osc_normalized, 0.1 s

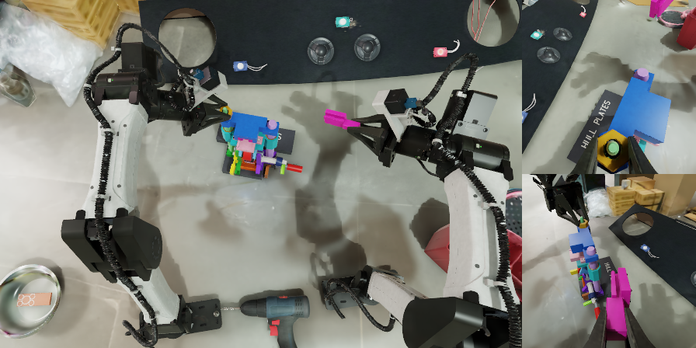R 328 -211 295, 57 74 -36, 79 -62 -1, 16. L 426 49 256, 8 -85 -53, -100 -9 0, 27. Camera 87 17 829, 30 -5 -95, -15 -99 0

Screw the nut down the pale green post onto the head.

[0.000, 0.000, 0.000, 0.000, 0.000, 0.000, 1.00, -0.001, -0.001, 0.004, -0.007, -0.001, -0.002, 0.56]
